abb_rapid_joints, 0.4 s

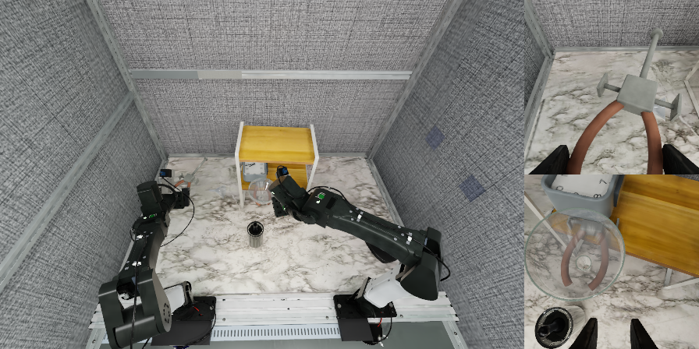R joints 54 88 82 -46 26 30, 290 -23 248, 67 18 -72, 27 -96 1, 27. L joints 17 68 41 -3 18 8, 367 366 200, 88 -5 -48, -4 -100 3, 76. Camera -135 58 882, 65 -2 -76, -1 -100 1
T_ROB_R: MoveAbsJ [54.1,87.9,81.6,-46.4,25.7,30.1], vmax, fine, tool0;
T_ROB_R: g_MoveTo 27.1;
T_ROB_L: MoveAbsJ [17.5,68.0,41.0,-3.5,17.6,8.4], vmax, fine, tool0;
T_ROB_L: g_MoveTo 75.9;

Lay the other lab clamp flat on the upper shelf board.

T_ROB_R: MoveAbsJ [53.9,82.0,74.4,-48.4,34.3,39.6], vmax, fine, tool0;
T_ROB_R: g_MoveTo 41.0;
T_ROB_L: MoveAbsJ [7.5,63.8,50.8,-14.0,6.0,1.0], vmax, fine, tool0;
T_ROB_L: g_MoveTo 35.2;
